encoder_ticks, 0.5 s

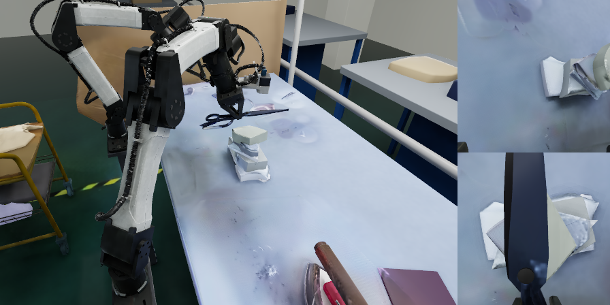R joints 46 124 128 -80 15 61, 353 2 185, 35 -2 -94, -28 -96 -9, 18. L joints 8 70 62 -45 34 4, 318 247 216, 56 -49 -67, -28 -87 41, 94. Camera 81 -664 570, 28 76 -59, 94 -34 0
2573,3454,3499,1135,2223,2747,18,2140,2849,2749,1535,2440,2098,94

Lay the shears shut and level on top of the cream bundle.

2549,3569,3630,1070,2213,2724,0,2140,2849,2749,1535,2440,2098,94
